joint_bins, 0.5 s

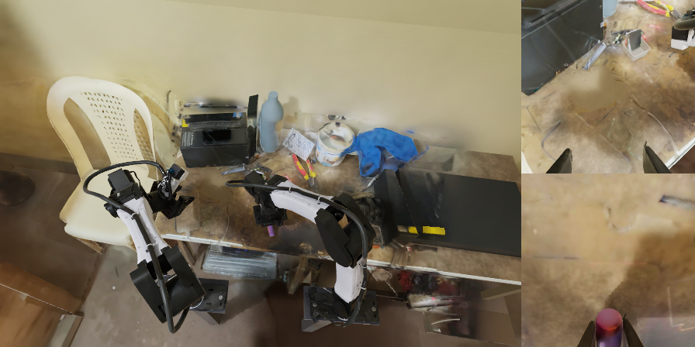R joints 45 109 73 -54 4 30, 247 9 28, 5 -2 -100, 27 -96 3, 18. L joints 39 70 54 -59 50 70, 259 273 173, 61 -49 -62, -62 -78 2, 52. Camera -150 32 970, 53 2 -85, 7 -100 2

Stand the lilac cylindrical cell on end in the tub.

149 108 109 170 184 154 38 128 128 128 128 128 128 143
